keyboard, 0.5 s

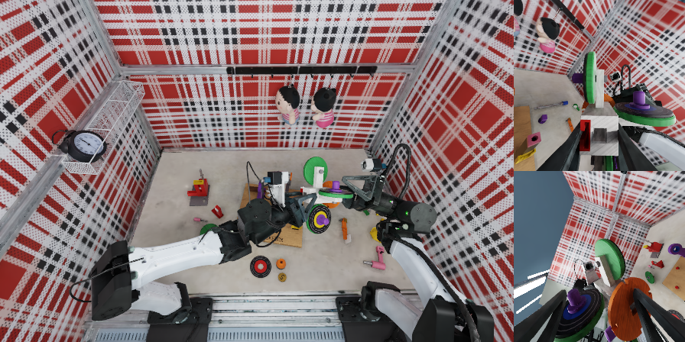R 229 506 371, -92 -18 36, -4 93 37, 92. L 139 525 349, 81 0 59, 45 -64 -62, 40. Camera 880, 0 77 64, 100 0 0

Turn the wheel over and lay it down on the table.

R> d1 x1 L> f1 x40
